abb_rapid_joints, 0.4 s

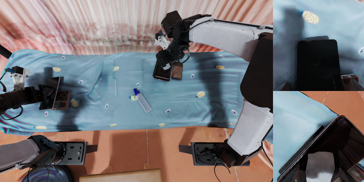R joints 25 122 93 -50 -1 -3, 408 -131 41, 16 9 -98, 47 -88 -1, 63. L joints 43 81 33 -23 35 29, 253 423 40, 58 -24 -78, 2 -95 31, 94. Camera 42 8 559, 38 1 -93, 1 -100 0
T_ROB_R: MoveAbsJ [24.6,122.3,93.1,-50.2,-0.8,-3.5], vmax, fine, tool0;
T_ROB_R: g_MoveTo 62.7;
T_ROB_L: MoveAbsJ [42.8,80.9,32.7,-22.7,35.0,29.4], vmax, fine, tool0;
T_ROB_L: g_MoveTo 93.7;

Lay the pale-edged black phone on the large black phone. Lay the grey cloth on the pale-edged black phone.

T_ROB_R: MoveAbsJ [24.5,122.6,93.1,-50.0,-0.8,-3.4], vmax, fine, tool0;
T_ROB_R: g_MoveTo 63.5;
T_ROB_L: MoveAbsJ [42.4,81.8,31.1,-21.1,33.0,28.2], vmax, fine, tool0;
T_ROB_L: g_MoveTo 94.6;
